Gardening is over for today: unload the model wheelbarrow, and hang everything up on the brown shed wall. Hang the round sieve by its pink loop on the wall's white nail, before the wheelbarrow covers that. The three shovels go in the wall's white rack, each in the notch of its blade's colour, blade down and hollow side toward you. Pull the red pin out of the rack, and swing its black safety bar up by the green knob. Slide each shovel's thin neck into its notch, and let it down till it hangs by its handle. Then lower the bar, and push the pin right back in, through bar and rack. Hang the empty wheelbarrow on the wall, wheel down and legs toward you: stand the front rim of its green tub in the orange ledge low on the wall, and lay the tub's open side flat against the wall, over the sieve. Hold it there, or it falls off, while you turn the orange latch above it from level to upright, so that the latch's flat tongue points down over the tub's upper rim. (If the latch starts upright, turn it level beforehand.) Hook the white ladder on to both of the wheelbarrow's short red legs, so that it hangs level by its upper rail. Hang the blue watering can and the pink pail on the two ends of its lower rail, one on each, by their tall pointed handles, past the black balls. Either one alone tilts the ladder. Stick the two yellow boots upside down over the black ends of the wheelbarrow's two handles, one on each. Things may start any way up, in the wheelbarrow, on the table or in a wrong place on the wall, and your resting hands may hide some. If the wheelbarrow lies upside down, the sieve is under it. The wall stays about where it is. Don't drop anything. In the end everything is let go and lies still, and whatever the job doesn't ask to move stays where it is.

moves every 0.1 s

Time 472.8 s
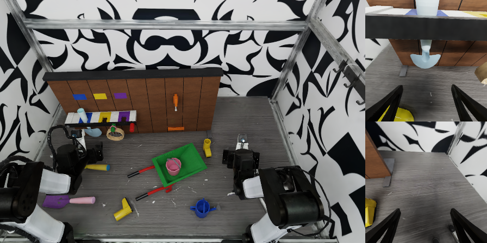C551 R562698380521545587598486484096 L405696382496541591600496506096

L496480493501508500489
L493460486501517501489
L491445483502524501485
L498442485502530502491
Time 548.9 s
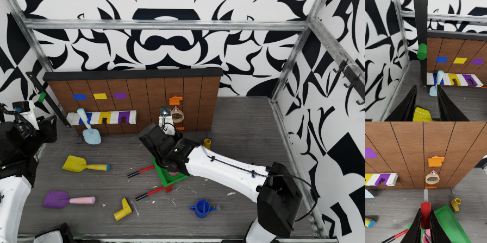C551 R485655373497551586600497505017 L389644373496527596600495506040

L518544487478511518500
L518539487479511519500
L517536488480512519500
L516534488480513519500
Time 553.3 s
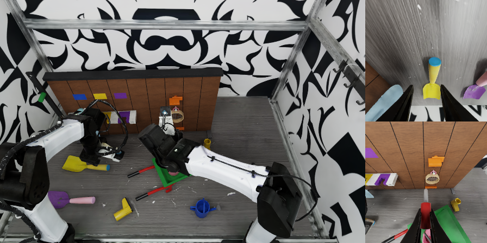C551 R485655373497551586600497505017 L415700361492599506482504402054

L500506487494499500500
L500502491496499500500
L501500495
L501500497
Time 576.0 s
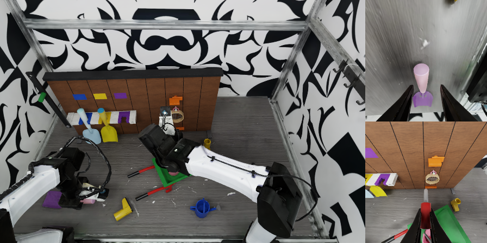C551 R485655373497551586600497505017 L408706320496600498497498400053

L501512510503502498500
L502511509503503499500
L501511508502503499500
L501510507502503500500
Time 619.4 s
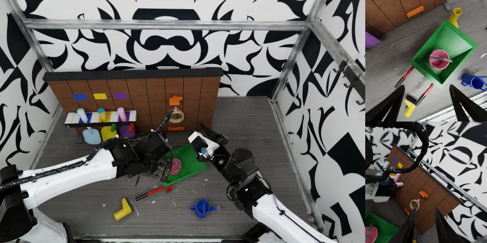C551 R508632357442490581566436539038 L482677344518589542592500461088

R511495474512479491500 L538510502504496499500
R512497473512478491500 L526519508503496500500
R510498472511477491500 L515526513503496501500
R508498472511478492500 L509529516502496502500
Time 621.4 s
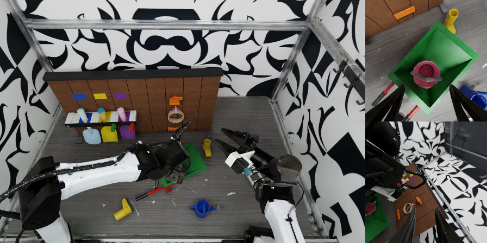C551 R523627344416483552540416536038 L493686348517587546593501464088

R498504497
R499502498
hold
hold
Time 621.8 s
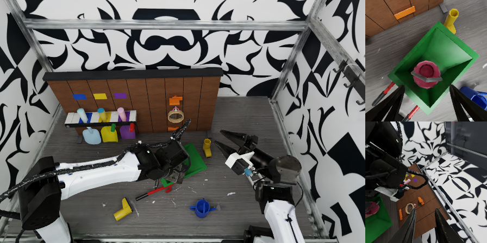C551 R522628343416483551539416538038 L492686348517587546593501464088

hold
L502506505500499500500
L503512509500497500500
L505516512501496500500
L505518511501497500500
L506515510
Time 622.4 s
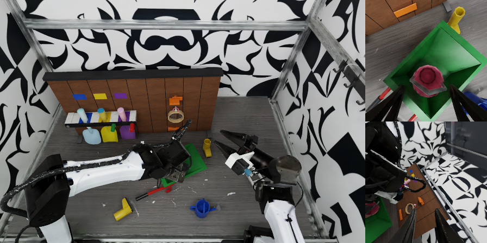C551 R522628343416483551539416538038 L493690350516587547594501467088

L505511509
L505510508
L504511507
L504512506
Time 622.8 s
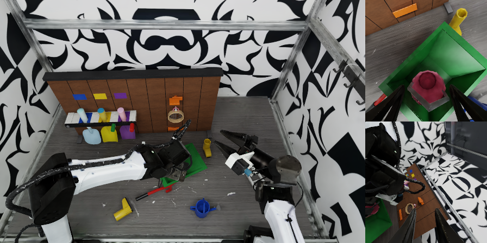C551 R522628343416483551539416538038 L494692352516586548595500468088

L503512506
L503510505
L502508503
L501507501
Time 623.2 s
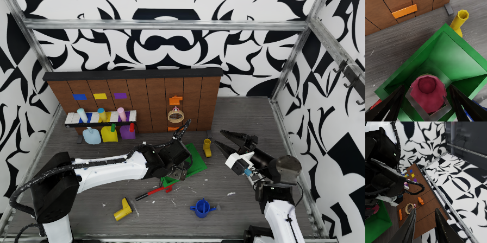C551 R522628343416483551539416538038 L494693354517586548595499468088

L501507500
L500507500
L500507500499501502461
L500506500499501502461
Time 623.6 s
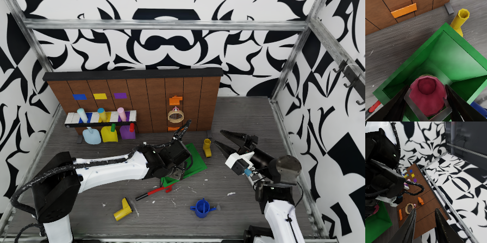C551 R522628343416483551539416538038 L495694354516586548595500468065

L500504499499501502479
L500503499499501501491
L500503499499501501491
L499503499499500501491
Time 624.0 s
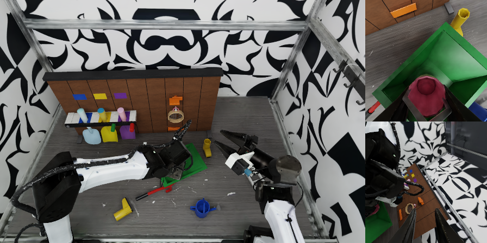C551 R522628343416483551539416538038 L495694354516586548595500468059

L500503499
L499503499
L499503499
L499503499
L499503499
L499503499
L498503498
L498503498
L498503498
L498503498
L498485498
L498467498
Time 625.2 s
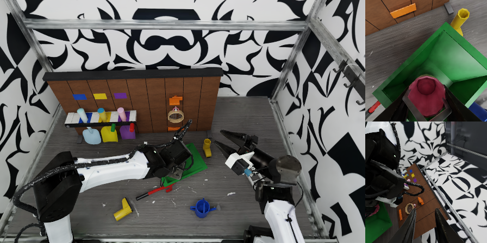C551 R522628343416483551539416538038 L495694354515587547595501468059

L490451499498501502490
L483439500499503501490
L470447500498505501490
L458457497497507501490
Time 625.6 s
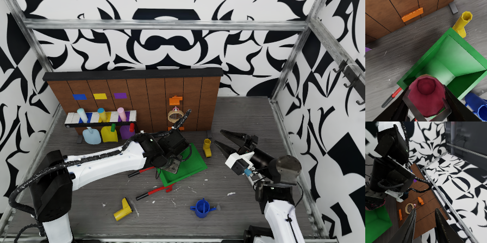C551 R522628343416483551539416538038 L488685355510590543594506467059

L454465495496508501490
L467474494498508500490
L469482492497509500490
L468487493497510499490
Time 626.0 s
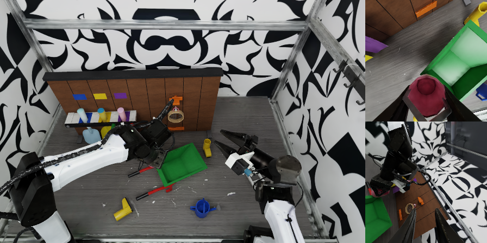C551 R522628343416483551539416538038 L475682355507593537592508462059

L461487493497511498490
L470483496500509496490
L472482497501510495490
L472485497501511494490
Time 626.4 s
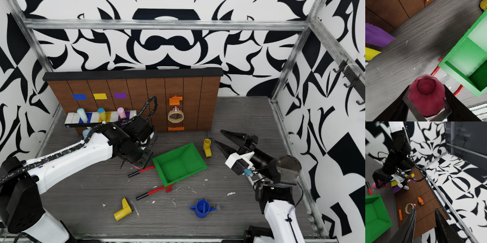C551 R522628343416483551539416538038 L462683354507595531590508456059

L466488496500512494490
L474486499502509494490
L477485499504510493490
L476487498504511493490
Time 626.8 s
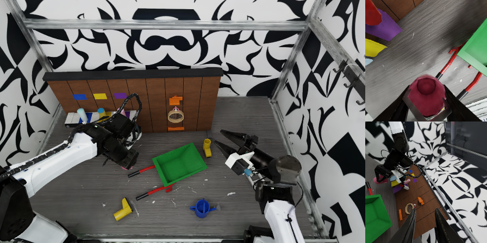C551 R522628343416483551539416538038 L450685354509596526587505451059

L469490498504512492490
L476486501505510493490
L479486502507512492490
L478487502508513492490
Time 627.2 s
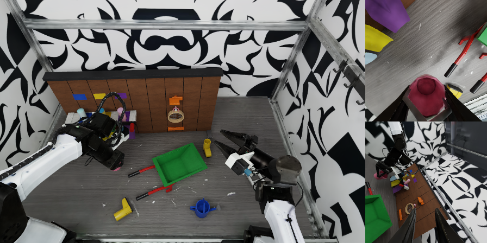C551 R522628343416483551539416538038 L438686353513596523584502446059

L471490500507513491490
L478487503508511492490
L481488504510512492490
L479490503511513492490
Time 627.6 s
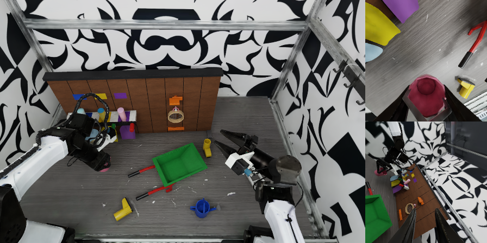C551 R522628343416483551539416538038 L426688353518596522581498442059

L473492502512513491490
L479488505512511492490
L482490507514512493490
L482493508516513493490
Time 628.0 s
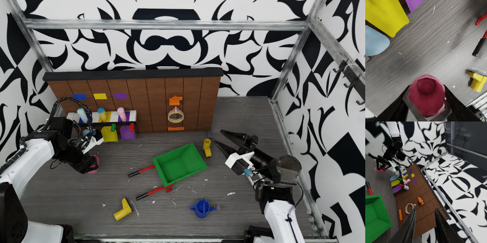C551 R522628343416483551539416538038 L415691353524594524578496438059

L479497506515512493490
L481496507515511494490
L491498510514511495490
L499502510512510496490
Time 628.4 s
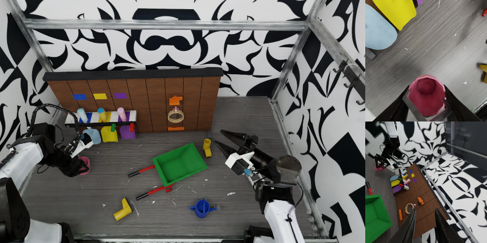C551 R522628343416483551539416538038 L406694352529592528575497434059

L502503509511508496490
L502501509511506496490
L501497510511504497490
L501496510510504497490
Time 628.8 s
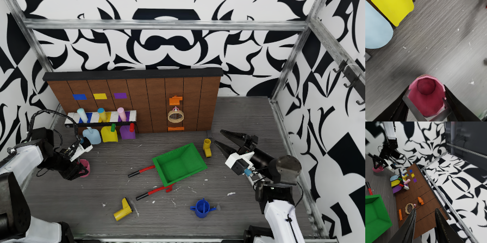C551 R522628343416483551539416538038 L405698352530591529572497431059

L502495510509503497490
L502496509509503496490
L502496508509503496490
L503494508508503497490
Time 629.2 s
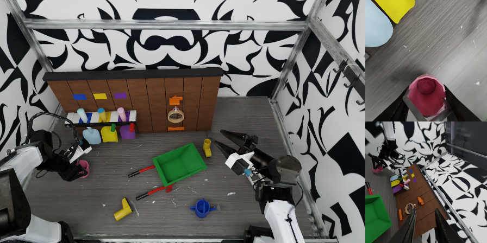C551 R522628343416483551539416538038 L403701352531590530572498430059

L505491509508503497490
L506489509508502497490
L507488508508502497490
L507488507507502497490
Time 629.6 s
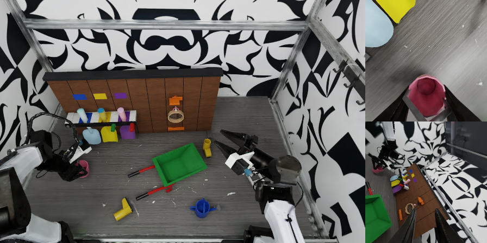C551 R522628343416483551539416538038 L403701353531590530571499430059

L507488507507502497490
L506488506507501497490
L504490505506501498490
L503492503504501499490
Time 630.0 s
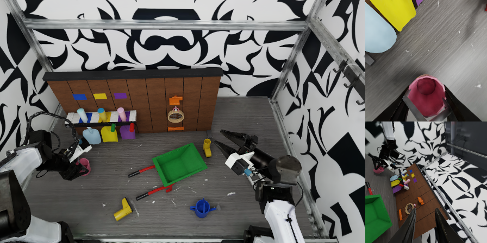C551 R522628343416483551539416538038 L404699354534587535571500429059

L501496502
hold
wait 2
L499507500500500499490
L499513500
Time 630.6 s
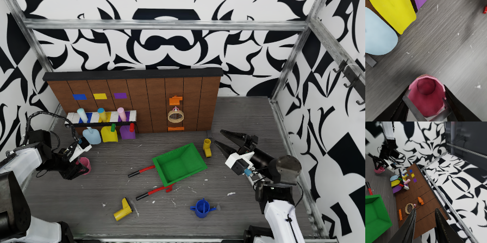C551 R522628343416483551539416538038 L405699355535587536570501429059

L499518500500499498490
L499520499499499497490
L498515500
L498512501
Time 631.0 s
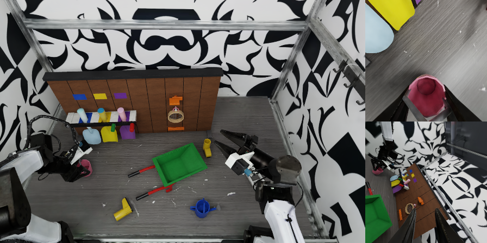C551 R522628343416483551539416538038 L405703354536586536570500429059

L499512501
L499514500
L499516498
L499516499
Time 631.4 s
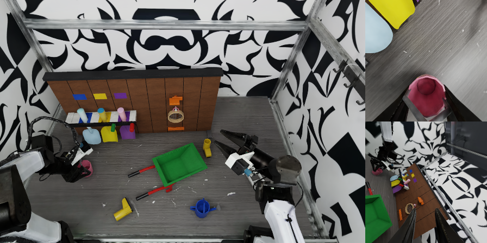C551 R522628343416483551539416538038 L405705355537585537570500429059

L499513499
L499510499
L499507499
L499506498
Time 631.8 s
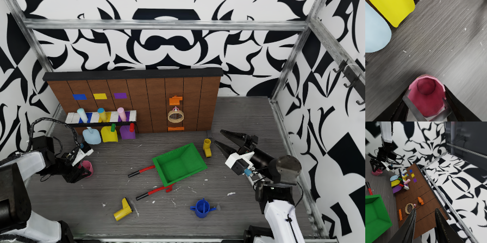C551 R522628343416483551539416538038 L404707355537585537570501429059

L500506497
L500504498
L500502499
L500502498
L500502498
L500502498
L500502498
L500502498
L500502498
L500502498
L500502498
L500502499
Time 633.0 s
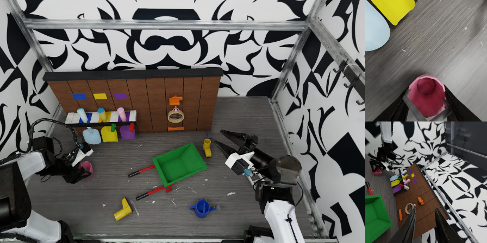C551 R522628343416483551539416538038 L404707355537585537571500429059

L500502499499500500518
L500501499499500500518
L500500499500500501513
L499496502
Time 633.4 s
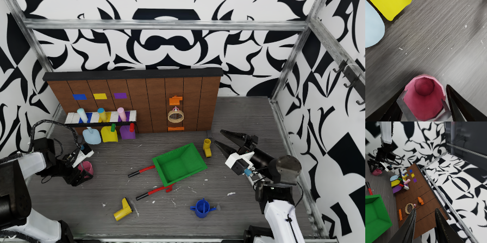C551 R522628343416483551539416538038 L405709354538586535571497429076

L498495503
L498495503
L498495503
L498495503
L497493501
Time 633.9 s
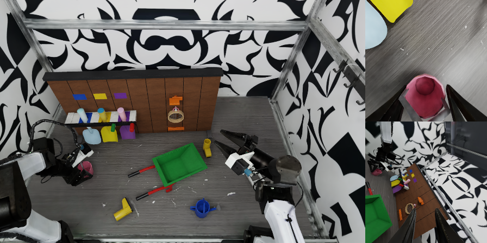C551 R522628343416483551539416538038 L405708354537586536571499429076

L496492499
L496490497
L494489496
L494487496
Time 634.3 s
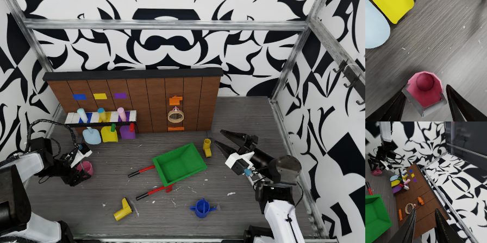C551 R522628343416483551539416538038 L403706353536586537571500429076

L494487497
L495486496
L495486496
L496486496
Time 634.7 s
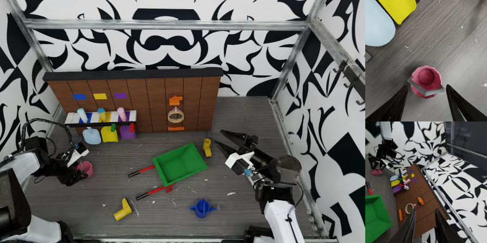C551 R522628343416483551539416538038 L402703352536586537571501430076

L496486496
L496486495
L496486495
L497485495
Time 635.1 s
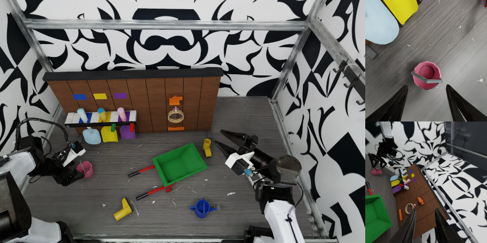C551 R522628343416483551539416538038 L400699351535586537571501430076

L497484495
L506477502500502495500
L514471509500503491500
L527472517499504488490
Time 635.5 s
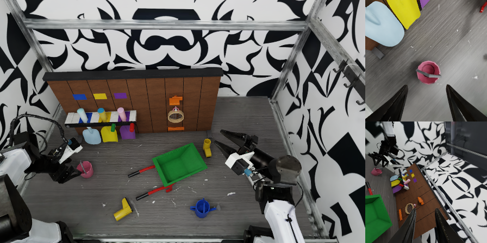C551 R522628343416483551539416538038 L399693352536585537570502429074

L538477521498505484490
L546485521495504482494
L535492513495501484500
L535492511495501484493
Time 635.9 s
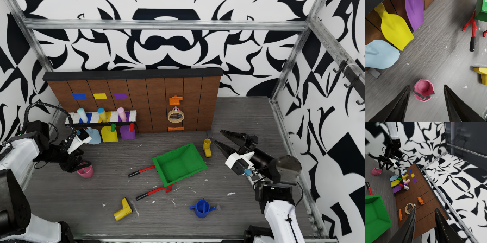C551 R522628343416483551539416538038 L410689357547582534565494424065

L539491511494502483494
L546490515494504481500
L537492511495503484500
L537494504494502483494
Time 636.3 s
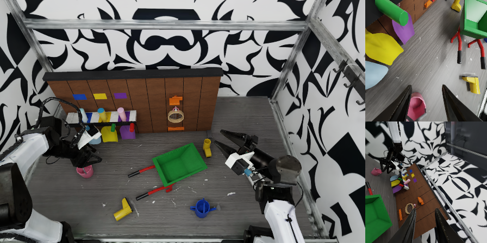C551 R522628343416483551539416538038 L421687360558577527560483422059

L540496500493503483494
L547498499492504481500
L551503492490506481493
L548507486489505481493
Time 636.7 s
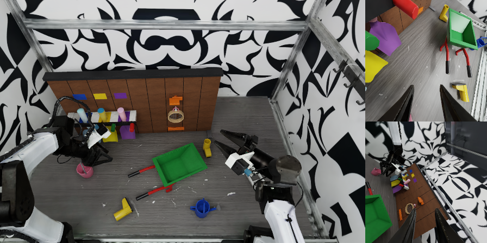C551 R522628343416483551539416538038 L434686358568570520552472419050

L546509482488505482500
L543510480488504484500
L538509482490504485500
L528507486492502488500
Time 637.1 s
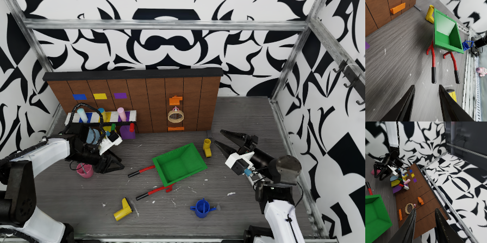C551 R522628343416483551539416538038 L445690351576564509544459420048

L524507492493501490494
L521507496495500492494
L518506497495500493500
L515506498496500494500
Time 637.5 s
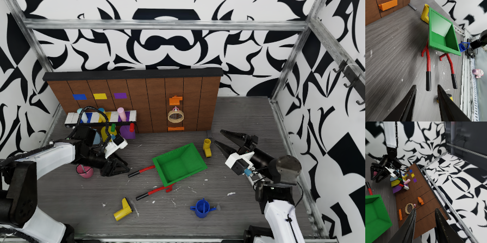C551 R522628343416483551540416538038 L450692349579561507541456420042

L514506500496500495500
L512505500496500495500
L511506499496500495500
L511506499496500496500
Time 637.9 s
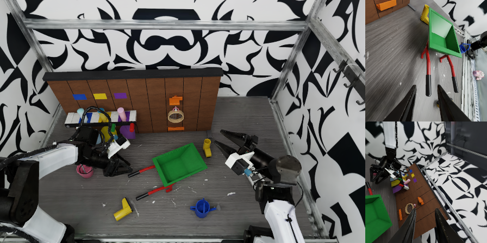C551 R522628343416483551540416538038 L453693350579560507541455421042

L511506498496500496500
L512506498496500496500
L511507499496500496500
L510508499496500497500
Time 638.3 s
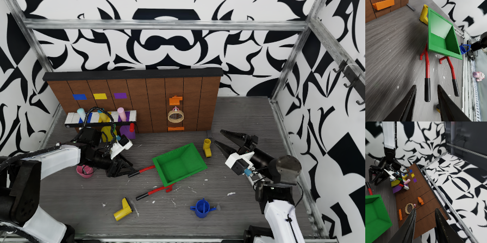C551 R522628343416483551540416538038 L455694350580560507541454421042

L508507499496500497500
L505505498497500497500
L504504498497500497500
L504504498497500497500
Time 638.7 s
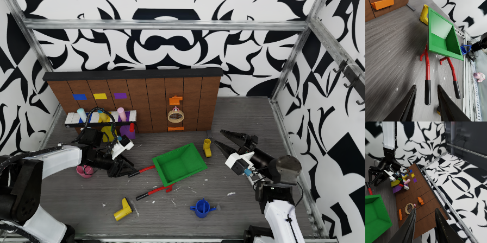C551 R522628343416483551540416538038 L456694350580559507541454421042

L504503498496500497500
L503503498497501498500
L503501497498501498500
L502499498
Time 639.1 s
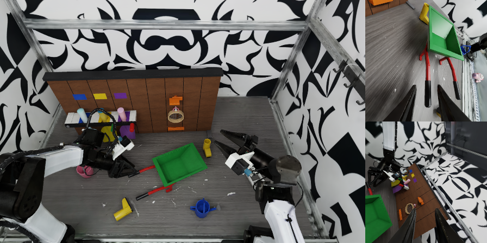C551 R522628343416483551540416538038 L456695350581558505540452422042

L501498499
hold
hold
hold
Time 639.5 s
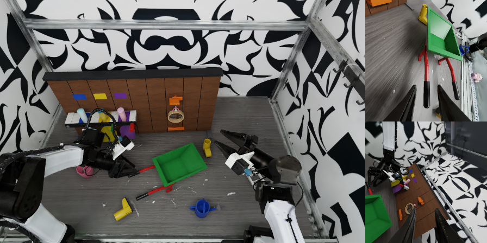C551 R522628343416483551540416538038 L457695350582557505539451422042

hold
L512503503500501500500
L522505505500501499500
L523505506
L520506509501500499500
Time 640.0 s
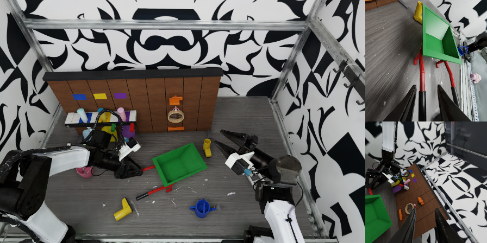C551 R522628343416483551540416538038 L463696349583556501536450421042

L516506511
L515507511
L513506510
L509505510503498501500
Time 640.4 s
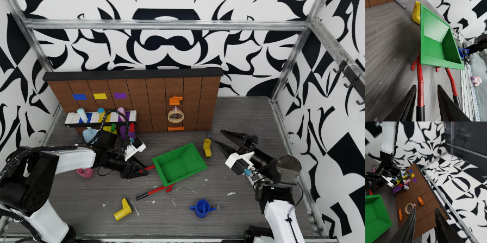C551 R522628343416483551540416538038 L468698349584555500534448421042

L507506510503498502500
L506507509503497502500
L506509508502497503500
L506509509502497503500
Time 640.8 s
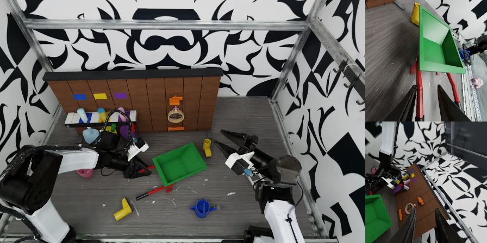C551 R522628343416483551540416538038 L470698350584554501533449421042

L504509508502497503500
L501508508502497503500
L499506508503497503500
L498505507503498503500
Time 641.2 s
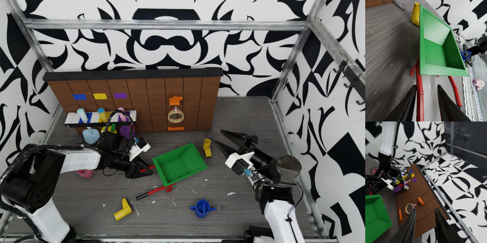C551 R522628343416483551540416538038 L472699350584554501534449421042

L498506506502498503500
L498506506502498503500
L498505505502498503500
L499503504501498502500
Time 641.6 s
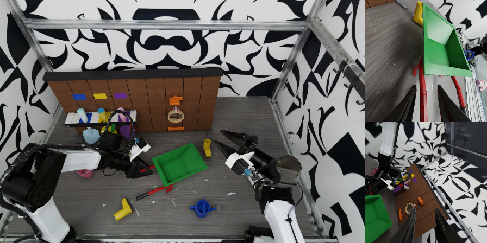C551 R522628343416483551540416538038 L471700351583556503536450421042

L500501502
hold
hold
L500500499500501500460
